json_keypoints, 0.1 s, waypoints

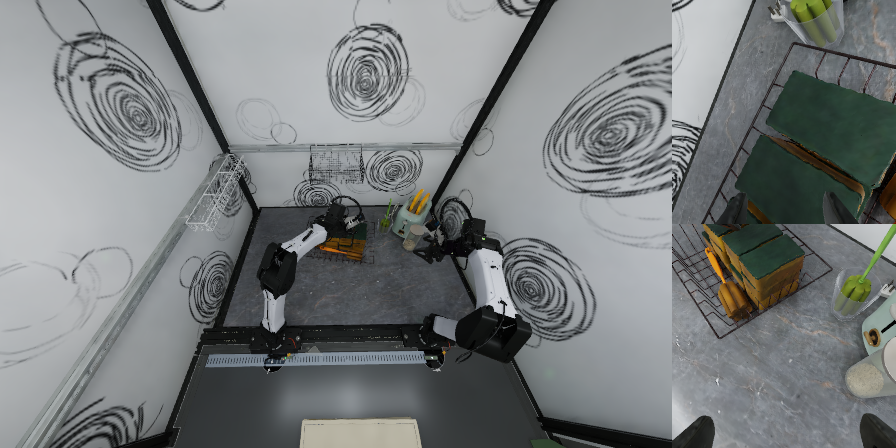R 287 -288 246, 53 54 -65, 71 -70 -1, 85. L 454 -8 168, 56 -49 -67, -83 -32 -46, 45. Camera -129 65 889, 64 -1 -77, -2 -100 0
{"right": {"points": [223.4, -353.2, 323.7, 249.7, -251.1, 246.1, 324.2, -324.7, 245.3]}, "left": {"points": [386.0, 50.4, 248.3, 426.9, -18.4, 153.2, 480.5, 2.5, 183.3]}}

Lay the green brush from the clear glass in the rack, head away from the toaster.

{"right": {"points": [222.4, -353.5, 322.3, 249.4, -250.9, 245.5, 323.3, -325.1, 243.8]}, "left": {"points": [393.7, 32.6, 258.7, 445.2, -56.6, 188.9, 495.8, -23.8, 215.5]}}
